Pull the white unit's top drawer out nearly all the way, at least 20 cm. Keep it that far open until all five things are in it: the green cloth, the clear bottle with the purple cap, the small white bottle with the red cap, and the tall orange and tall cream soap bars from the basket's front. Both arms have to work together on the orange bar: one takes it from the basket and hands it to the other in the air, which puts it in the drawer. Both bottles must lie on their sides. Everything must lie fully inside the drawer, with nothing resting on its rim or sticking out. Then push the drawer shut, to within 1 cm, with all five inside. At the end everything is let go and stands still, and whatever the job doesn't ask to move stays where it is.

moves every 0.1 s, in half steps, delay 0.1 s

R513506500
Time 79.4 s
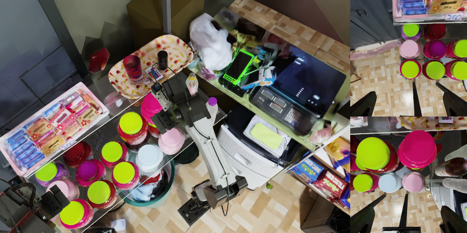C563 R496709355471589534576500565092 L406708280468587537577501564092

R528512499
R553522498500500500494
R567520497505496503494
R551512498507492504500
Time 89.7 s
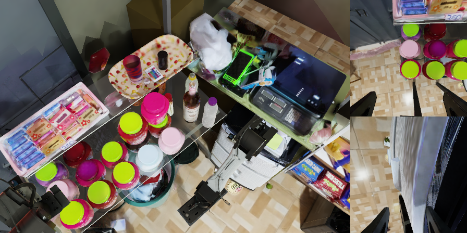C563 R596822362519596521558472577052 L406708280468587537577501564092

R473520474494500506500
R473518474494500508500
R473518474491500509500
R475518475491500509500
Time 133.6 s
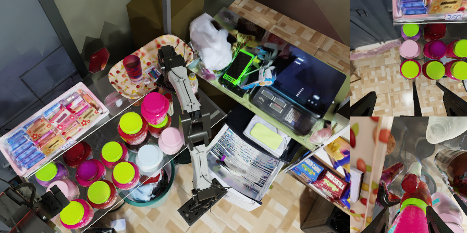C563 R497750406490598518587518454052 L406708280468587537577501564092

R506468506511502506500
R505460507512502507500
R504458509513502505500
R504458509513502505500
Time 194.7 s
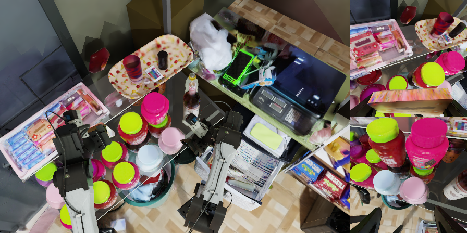C563 R511730347429559539550502587073 L438701338498564577594474523084

R452430484511494508500 L543502513503530490490
R444428482511492508500 L547498514504532488490
R434414479515490510500 L551498518505536487490
R454428485511496508500 L541498513505528491490
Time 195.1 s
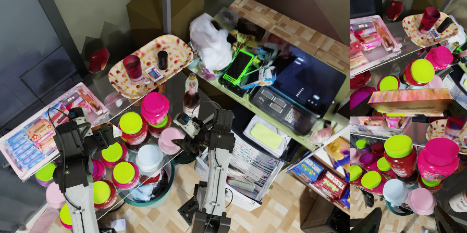C563 R502722344424554536544502590073 L443702340512563577594468512084

R455432483509498509500 L544496512506530489490
R449430482510496507500 L548492512507534488490
R443424479511494508500 L553494515507536488490
R449422480511498508500 L556496514505538487490
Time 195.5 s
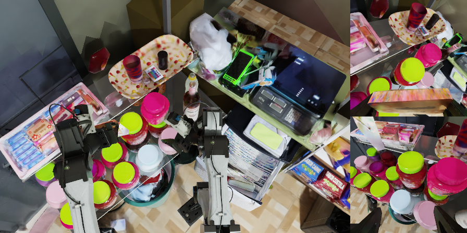C563 R493715342419549532538501593073 L448702343525561576592462500084

R457430482510500507500 L554496513505536487490
R465438484510502507500 L553492512507534488490
R473442488511502506500 L548492507508532489490
R484450492512504504500 L539492503506526492490
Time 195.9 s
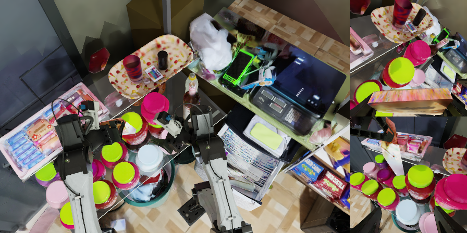C563 R486710339416546529534502594073 L454703345538558572589456489084

R488450493512504504500 L538492504506524492490
R489452494513504505500 L538492504506524492490
R490450493514502503500 L538494504506524492490
R492452494514502503500 L538494504506524492490
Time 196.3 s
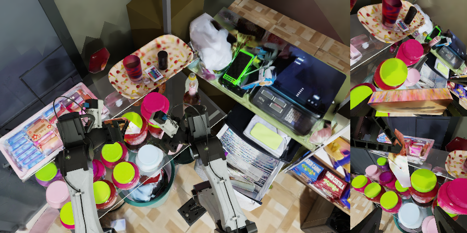C563 R483708338416545529534503594073 L457703346545556570586453482084

R492450494516502504500 L536492505506524492490
R490452493516502504500 L536492505506524492490
R492452494516502504500 L532492503506522492490
R498454495516502504500 L528494499506518494490
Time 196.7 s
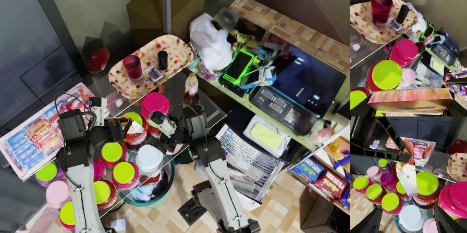C563 R482706338415544528533502594073 L460703347552553567583450475084

R502458496516504504500 L522492496505514496490
R502460496516502504500 L520492497504512497490
R502460496516502504500 L518492496504510497490
R502462496514502503500 L517494498504510497490
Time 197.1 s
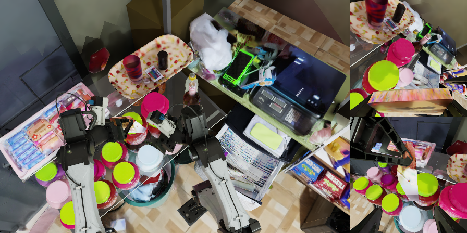C563 R481705338415544529533502594073 L461702347554552566582449473084

R502468496512502504500 L513496498503508499490
R502480496508502502500 L507498499
R502490496
R500496500
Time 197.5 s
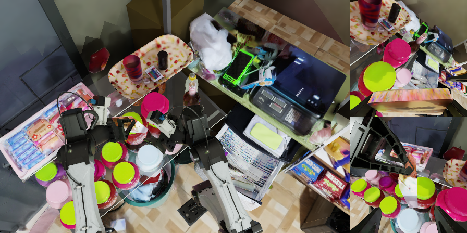C563 R482701337415541532534497594073 L463702347557551565581449469084

hold
hold
hold
R488508505
R479512509
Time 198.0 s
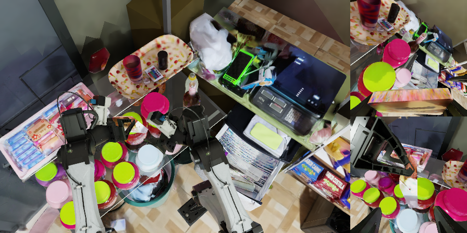C563 R481700337414540533534495594073 L463702347557551565581449469084

R468528517498500499500
R463544523494502494500
R464560526489502492500
R479560523487504491500
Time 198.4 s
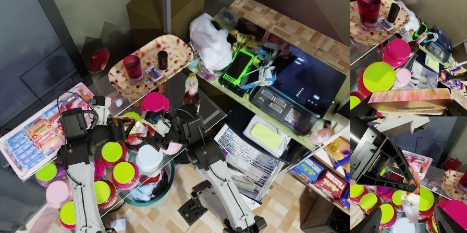C563 R475698339412536532531491595073 L463702347557551565581449469084

R483554518489506492500
R485548512490504493500
R483546511489502494500
R485548512489504494500
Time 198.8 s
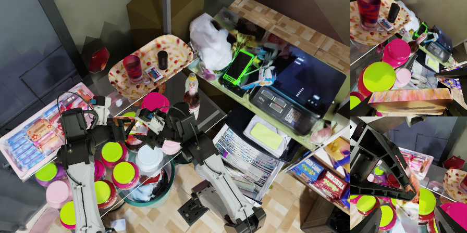C563 R472701341413537533532492594073 L463702347557551565581449469084

R485548510489502494500
R486550509490502493500
R488548510490502493500
R489546508490502493500
